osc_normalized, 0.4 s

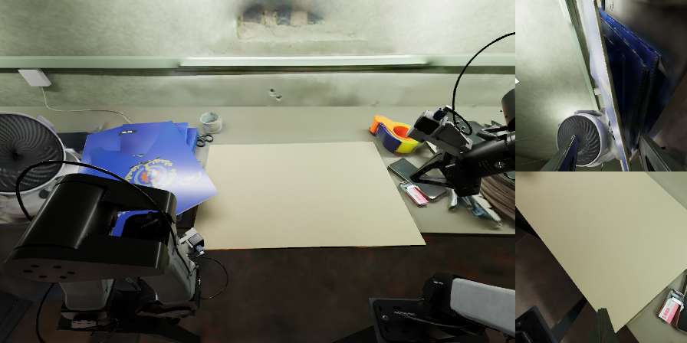R 218 -305 218, 32 47 -83, 80 -60 -3, 0. L 167 284 74, 92 38 -12, -17 11 -98, 58. Camera -87 0 578, 66 4 -75, 4 -100 -2

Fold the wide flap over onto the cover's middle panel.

[0.000, 0.000, 0.000, 0.000, 0.000, 0.000, 1.00, -0.178, -0.140, 0.124, -0.051, 0.085, -0.172, -0.25]
